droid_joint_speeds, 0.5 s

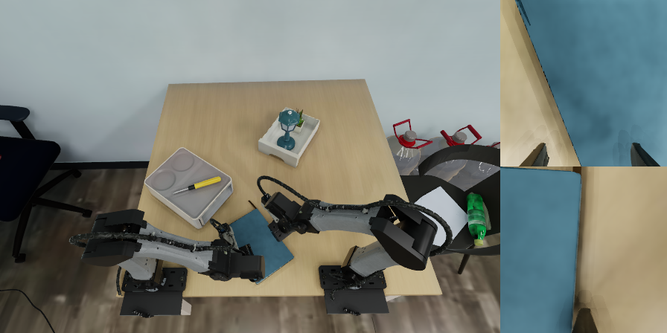R joints 56 81 34 -21 2 18, 164 -84 18, 24 28 -93, 61 -79 -8, 0. L joints -92 89 44 -35 -26 -108, 63 36 33, 43 -18 -89, 25 -92 30, 64. Camera -195 -15 930, 56 2 -83, -1 -100 -3

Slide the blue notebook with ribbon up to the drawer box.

[0.00, 0.00, 0.00, 0.00, 0.00, 0.00, 1.00, 0.00, 0.00, 0.00, 0.00, 0.00, 0.00, 0.31]
